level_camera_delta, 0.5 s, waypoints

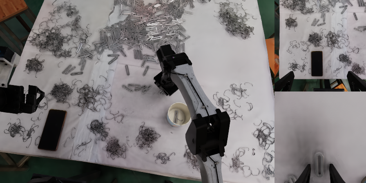R 132 748 293, -1 100 0, 64 1 -77, 35. L -308 462 169, 5 89 45, 99 1 -13, 95. Camera 761, 1 93 35, 100 -1 0

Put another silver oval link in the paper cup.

R500504499499500499487 L500500500
